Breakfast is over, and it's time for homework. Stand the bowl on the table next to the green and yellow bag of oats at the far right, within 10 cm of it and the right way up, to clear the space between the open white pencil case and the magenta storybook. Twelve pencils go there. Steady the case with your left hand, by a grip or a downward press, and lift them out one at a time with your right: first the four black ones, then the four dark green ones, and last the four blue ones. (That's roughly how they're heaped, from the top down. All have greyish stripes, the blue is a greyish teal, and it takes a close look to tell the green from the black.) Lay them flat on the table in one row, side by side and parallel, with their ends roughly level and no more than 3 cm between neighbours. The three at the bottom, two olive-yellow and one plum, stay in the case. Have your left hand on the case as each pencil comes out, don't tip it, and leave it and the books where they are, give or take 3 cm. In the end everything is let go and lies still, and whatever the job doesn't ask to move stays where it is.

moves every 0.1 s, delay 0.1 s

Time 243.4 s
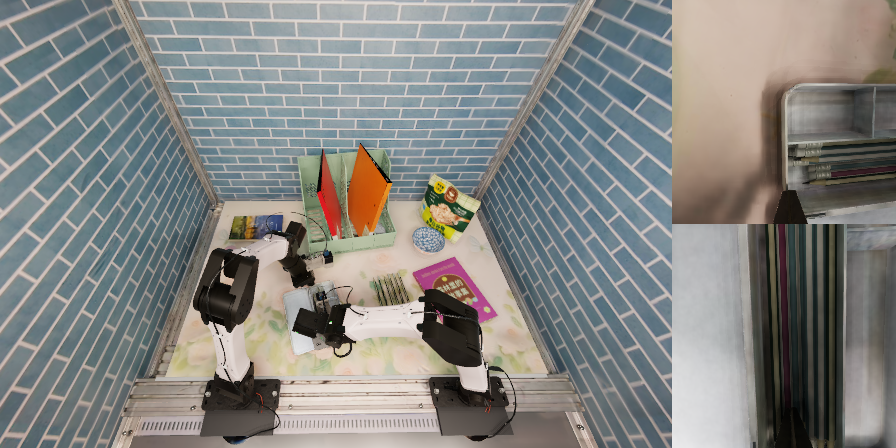C550 R493715322489594531596501528000 L480711361539592496531483406000

R501503501 L497510496498500502500
R500503501 L497510496497500502500
R500503501 L497510496497500502500
R500502501 L497510497498500502500
R500502501 L497510496498500502500
R500502501 L497510496498500502500
R500502501 L497510496498500502500
R500502501 L497510496498500502500
R500502501 L497510496498500502500
R500502501 L497510497498500502500
L497510496497500502500
L497510496497500502500
L497510497498500502500
R500502501 L497510497498500502500
R500502502 L497510496498500502500
R499502504 L497510496498500502500
R499502506 L497510497498500502500
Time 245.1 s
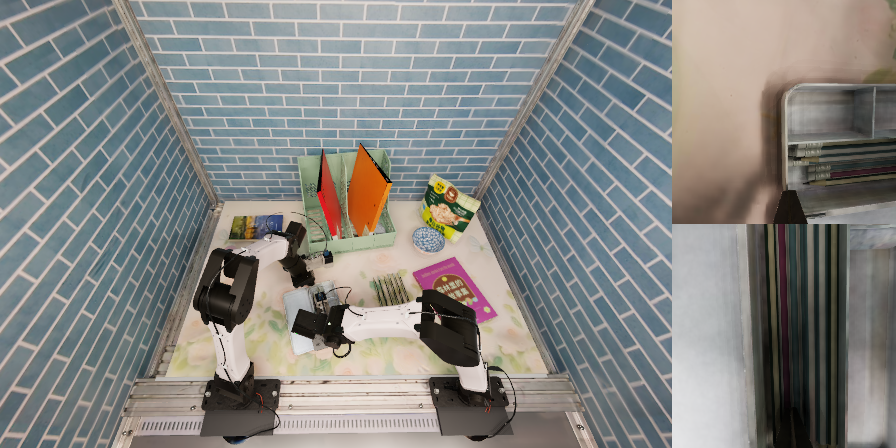C550 R493715322490594532596500528000 L480711361539592496531483406000

R498502509 L497510496498500502500
R498502511 L497510496498500502500
R498502512 L497510496498500502500
R499503512 L497510496498500502500
R499503511 L497510497498500502500
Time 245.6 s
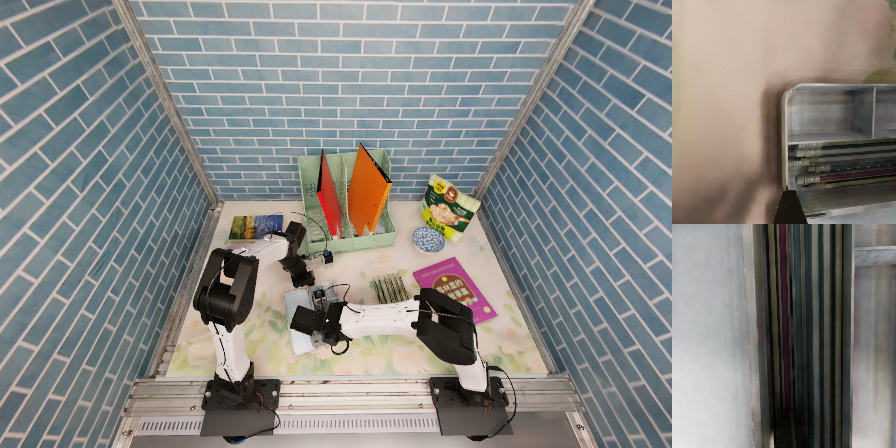C550 R491715325490594533596501528000 L480711361539592496531483406000

R500503510 L497510496498500502500
R501503508 L497510496498500502500
R502503507 L497510496497500502500
R502503505 L497510496498500502500
R503503504 L497510497498500502500
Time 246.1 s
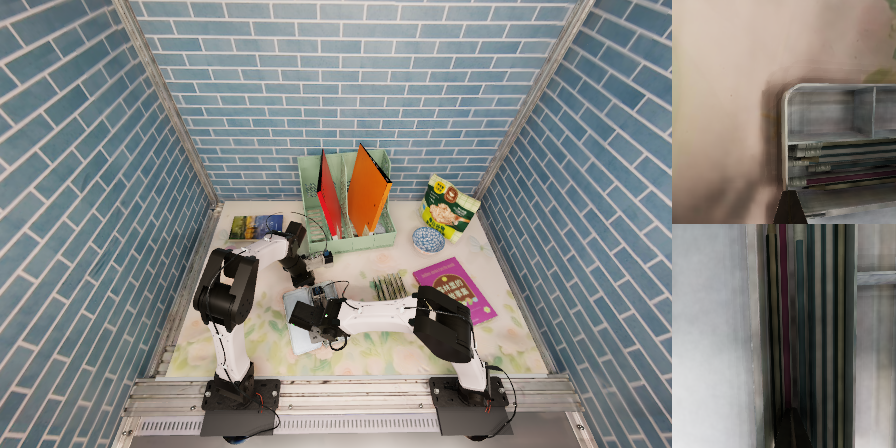C550 R490715327489594533596501528000 L481711361539592496531483406000

R503503503 L497510497498500502500
R503503503 L497510496498500502500
R503503503 L497510496498500502500
R503503503 L497510496497500502500
R503503502 L497510497498500502500
R503503501 L497510496498500502500
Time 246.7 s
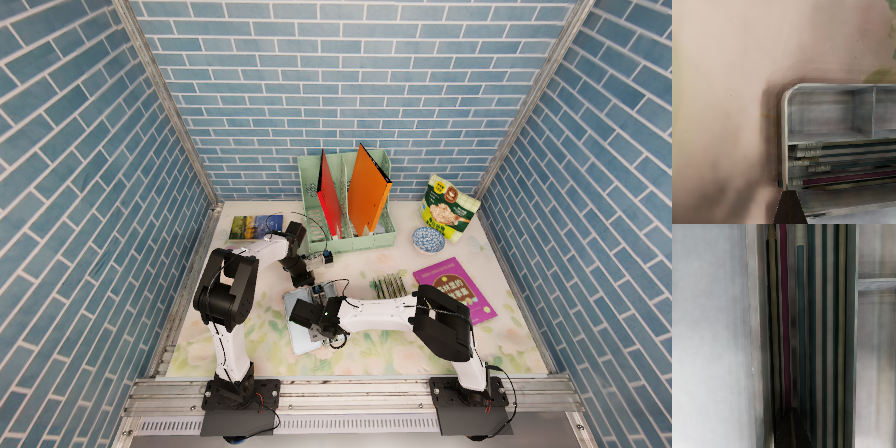C550 R490715328489594532596502529000 L481711361539592496531483406000

R503503501 L497510496498500502500
R503503501 L497510496498500502500
R503503501 L497510496497500502500
R503503501 L497510496497500502500
R503502501 L497510496498500502500
R503502501 L497510496498500502500
R503502501 L497510496498500502500
R503497501500500500500 L497510496497500502500
R502491502501500502500 L497510497498500502500
R502487500499500503500 L497510497498500502500
R501484498497500504500 L497510497498500502500
R502484493490499504500 L497510497498500502500
R502483487483498503500 L497510496498500502500
R502483482478497503500 L497510496498500502500
R501483476475496503500 L497510497498500502500
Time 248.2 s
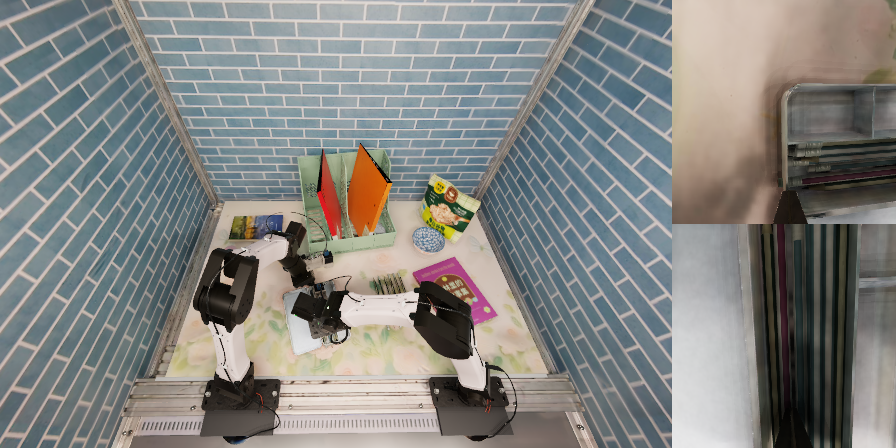C550 R491715327488597520596506527000 L481711361539592496531483406000

R498484473475495503500 L497510497498500502500
R497486473477495503500 L497510496498500502500
R497487475479495503500 L497510496498500502500
R498486477481495503500 L497510496498500502500
R498485479483496503500 L497510496497500502500
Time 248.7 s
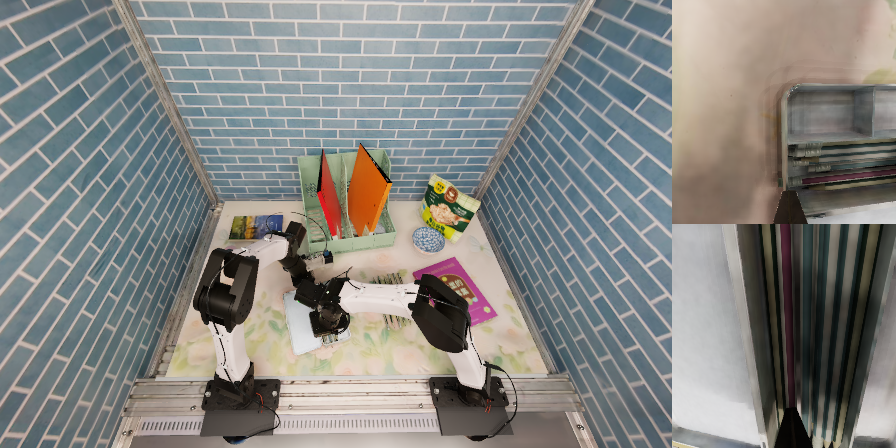C550 R492714322487599493595515527000 L481711361539592496531483406000

R497484480483496503500 L497510496498500502500
R497484482486497503500 L497510497498500502500
R497484486490497503500 L497510496498500502500
R498484489494497503500 L497510496498500502500
R497484492497498503500 L497510497498500502500
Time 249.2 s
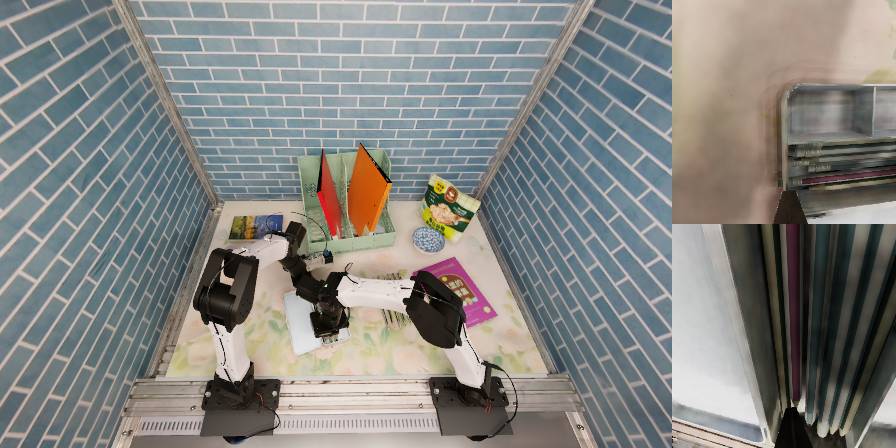C550 R492714318487597478595518526000 L481711361539592496531483406000

R496484494498498503500 L497510497498500502500
R495484495499499503500 L497510496497500502500
R496485496500499503500 L497510496498500502500
R497488497 L497510496498500502500
R498490498 L497510496498500502500
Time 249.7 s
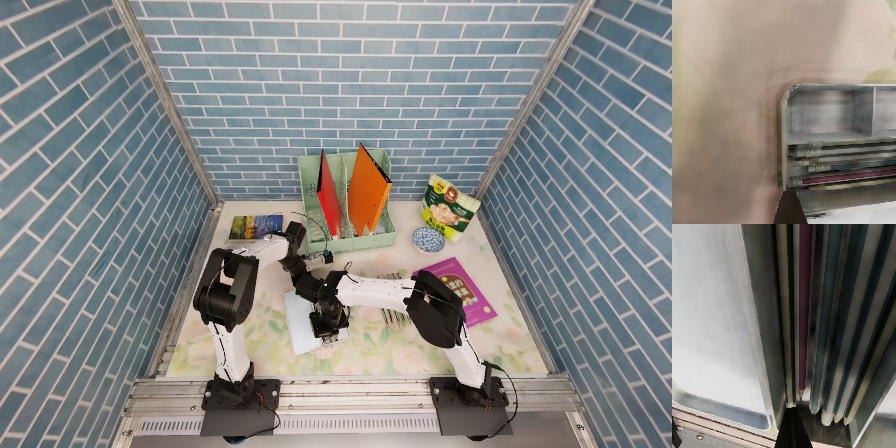C550 R492713317487596476595519526000 L481711361539592496531483406000

R498490499 L497510497498500502500
R498491500 L497510497498500502500
R498494500 L497510496498500502500
R499498499 L497510496498500502500
L497510496498500502500
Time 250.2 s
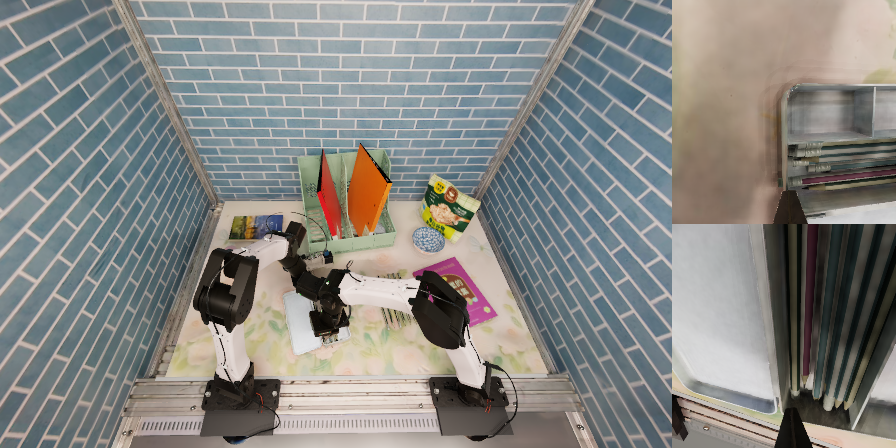C550 R491710317485596477594521527000 L481711361539592496531483406000

R500502499 L497510496498500502500
L497510496498500502500
R500502501 L497510496498500502500
R500502501 L497510496498500502500
R500502501 L497510496498500502500
R500502501 L497510496498500502500
R500502501 L497510497498500502500
R500502501 L497510497498500502500
R501506500499500499500 L497510496498500502500
R501509499498500498500 L497510496497500502500
R501510499 L497510496498500502500
R501513498498500498500 L497510496498500502500
R501516498497500497500 L497510496498500502500
R501516498497500497500 L497510496497500502500
R502517498497500497500 L497510496498500502500
R501515499498500498500 L497510496498500502500
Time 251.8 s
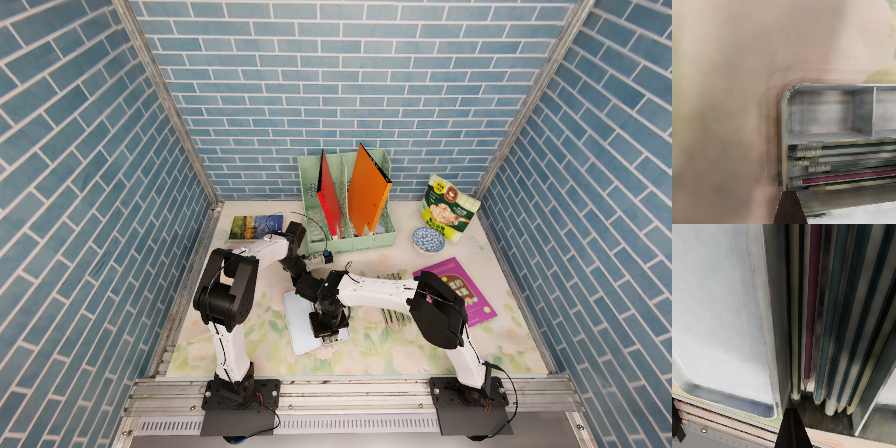C550 R491712317486596476594521527000 L481711361539592496531483406000

R500514499 L497510496498500502500
R501515498498500498500 L497510496498500502500
R502515498497500497500 L497510496498500502500
R503514498497500497500 L497510496498500502500
R503513498497500497500 L497510496497500502500
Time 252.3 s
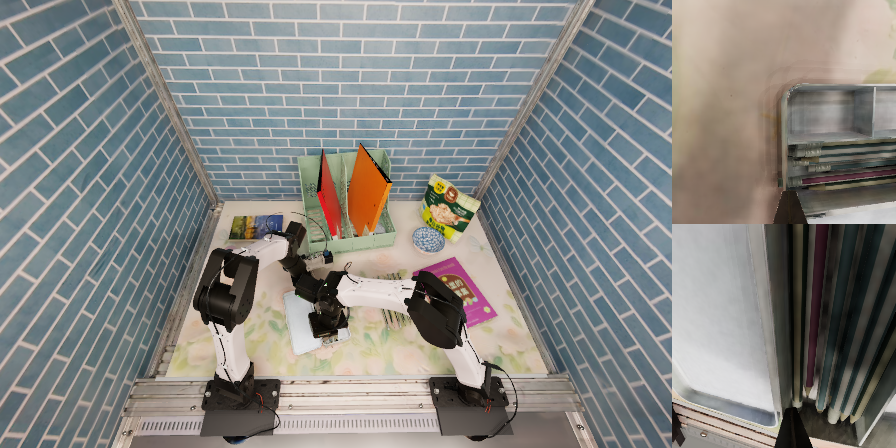C550 R491713317486596476594521527000 L481711361539592496531483406000

R503511498498500497500 L497510496497500502500
R502510498498500498500 L497510496498500502500
R502509498 L497510496498500502500
R501505499 L497510497498500502500
R501503499 L497510496498500502500
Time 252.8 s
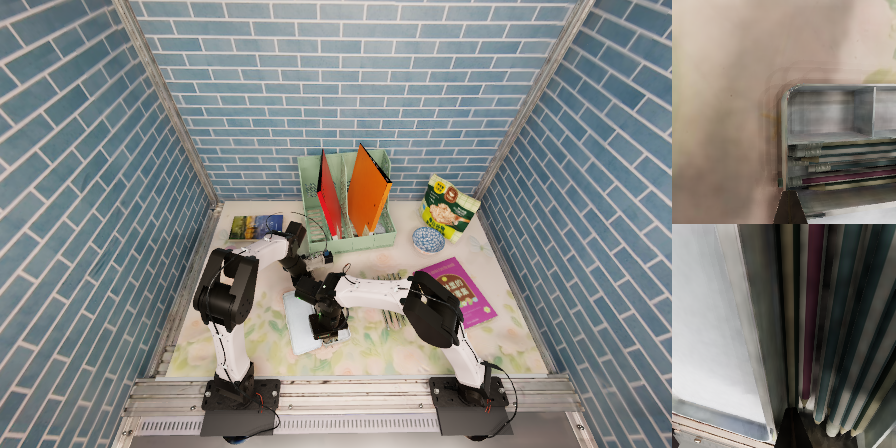C550 R491715316487596475594520526000 L481711361539592496531483406000

R501503499 L497510496498500502500
R501503499 L497510496497500503500
R501503499 L497510497498500502500
R501503499 L497510496498500502500
R502502499 L497510496498500502500
R502502500 L497510497498500502500
R502502500 L497510496498500502500
R502502499 L497510497498500502500
R501502499 L497510496497500502500
R502502499 L497510496498500502500
R503502500500500498500 L497510496498500502500
R504502501 L497510497498500502500
R504502501 L497510496497500503500
R505502501501500497500 L497510496498500502500
R506502501501500496500 L497510496498500502500
R506502501501500496500 L497510497498500503500
R506502501501500497500 L497510496498500502500
R506502500501500497500 L497510497498500502500
R506502500501500497500 L497510496498500502500
R505500500501500497500 L497510496497500503500
R505498501 L497510496498500502500
R505496501501500498500 L497510496498500502500
R504494501 L497510496498500503500
R504494500 L497510496498500502500
R504493500 L497510496498500502500
R504493501501500499514 L497510496498500502500
R504493501501500499509 L497510496497500502500
